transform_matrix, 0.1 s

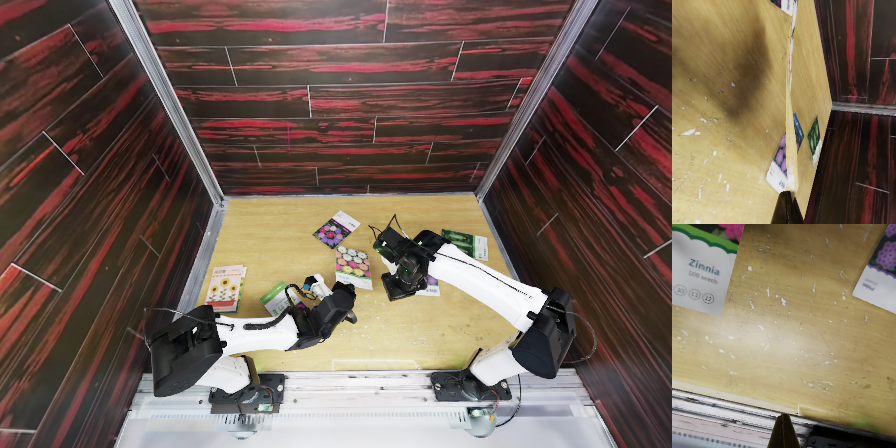R 201 -111 168, 4 5 -100, 27 -96 -4, 0. L 242 15 132, 78 -42 -46, 34 -33 88, 1. Camera -126 50 892, 63 1 -78, -1 -100 -2
right matrix: 0.962 0.271 0.044 0.201 0.268 -0.962 0.055 -0.111 0.057 -0.041 -0.998 0.168; gripper: 0.000
left matrix: 0.520 0.340 0.784 0.242 0.847 -0.328 -0.419 0.015 0.114 0.881 -0.458 0.132; gripper: 0.001

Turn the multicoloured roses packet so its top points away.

left matrix: 0.393 0.298 0.870 0.241 0.919 -0.104 -0.379 0.034 -0.022 0.949 -0.315 0.137; gripper: 0.000
